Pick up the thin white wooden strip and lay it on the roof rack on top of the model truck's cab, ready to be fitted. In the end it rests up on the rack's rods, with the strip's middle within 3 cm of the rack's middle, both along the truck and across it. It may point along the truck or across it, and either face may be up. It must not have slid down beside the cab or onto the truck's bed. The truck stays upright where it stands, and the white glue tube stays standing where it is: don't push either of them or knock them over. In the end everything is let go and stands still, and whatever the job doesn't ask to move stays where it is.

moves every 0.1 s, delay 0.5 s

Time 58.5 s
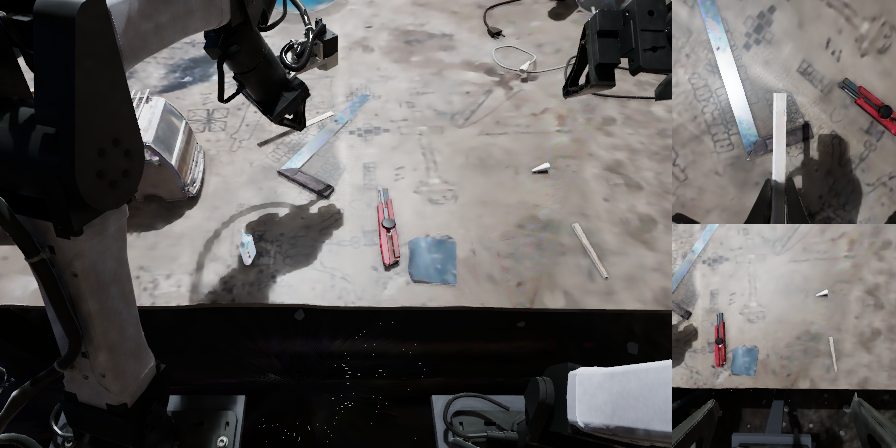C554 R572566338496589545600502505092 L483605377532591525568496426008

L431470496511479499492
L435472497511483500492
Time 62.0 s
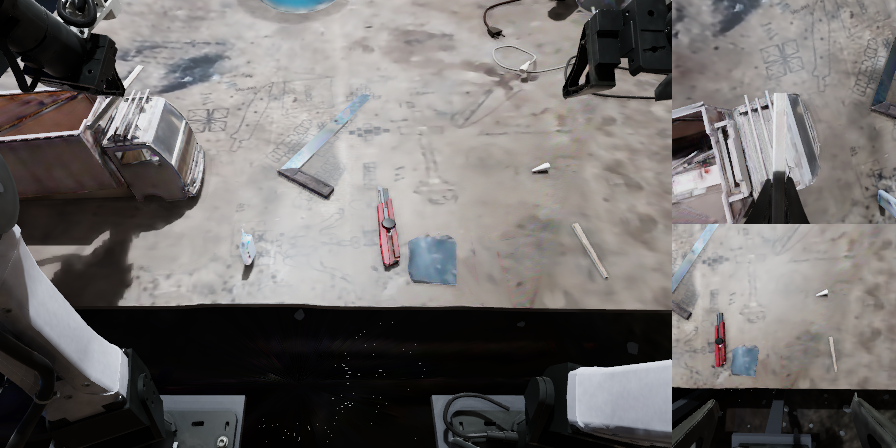C554 R572566338496589545600502505092 L422591374509587548598500481008

L502512503
L503515501
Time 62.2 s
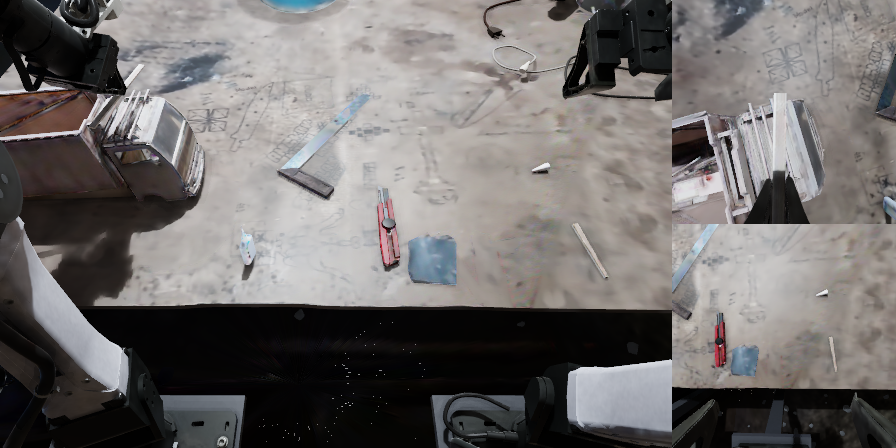C554 R572566338496589545600502505092 L421592377509587549598501481008

L503519498496499499493
L504521496495499499493
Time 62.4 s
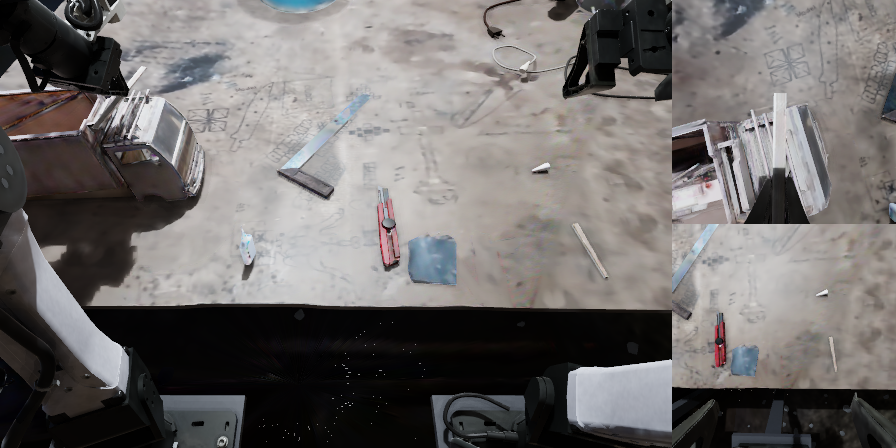C554 R572566338496589545600502505092 L420594379509587548598500481008

L505523494494499499493
L505524494494499499493
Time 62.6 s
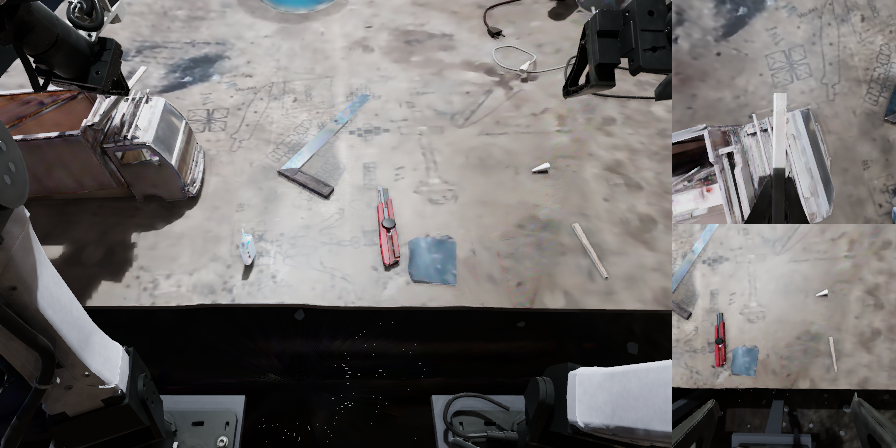C554 R572566338496589545600502505092 L420594381509586550598501481008

L505523494494499499493
L505520494494499499493
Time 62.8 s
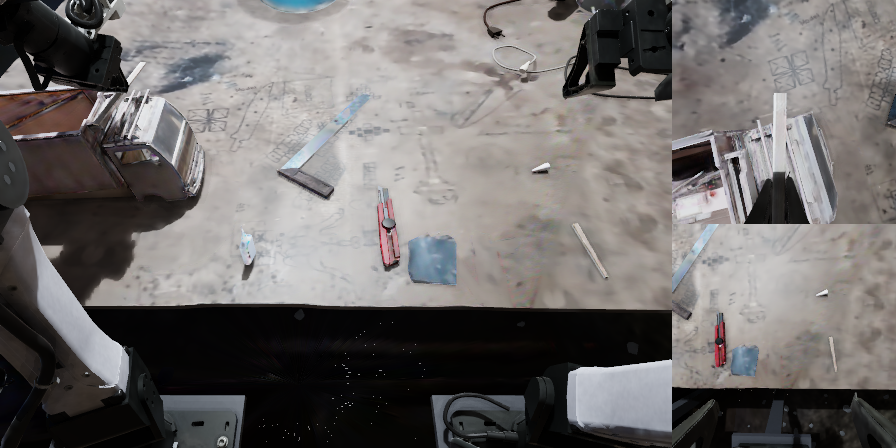C554 R572566338496589545600502505092 L419594381508585551598502481008

L505518494495499499493
L505518494495499499493
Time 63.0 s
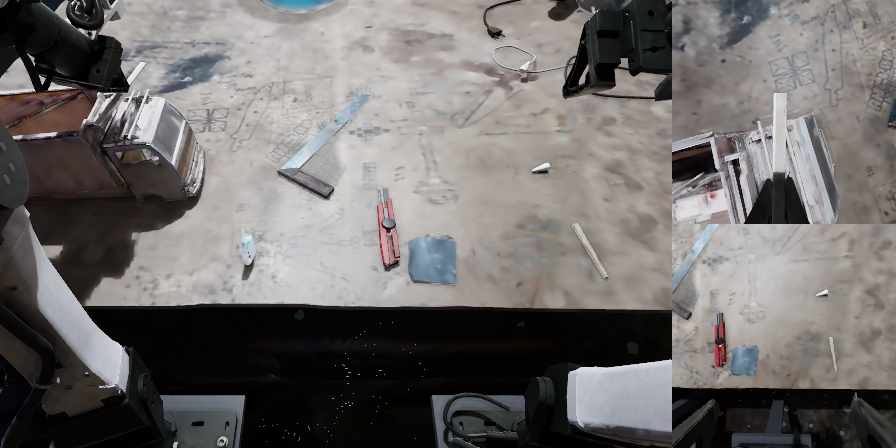C554 R572566338496589545600502505092 L419594382508585552598502481008

L505518494495499498493
L505516494495499499493
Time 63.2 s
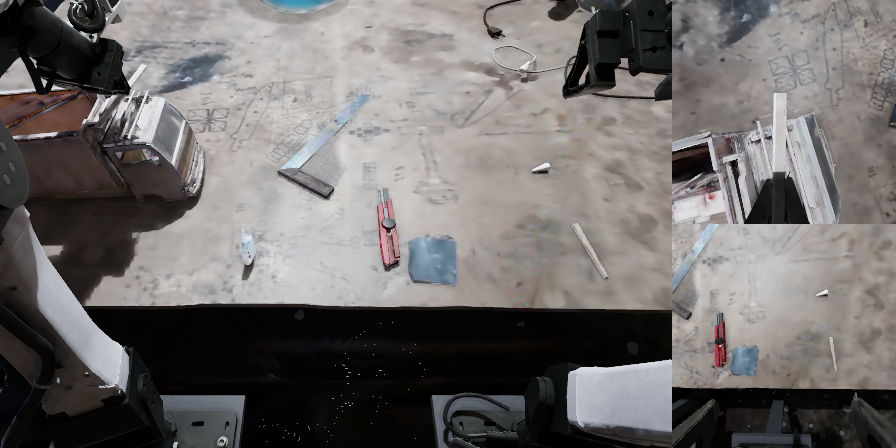C554 R572566338496589545600502505092 L419595382508585551598502481008

L504513496496499499493
L503509498497500499493
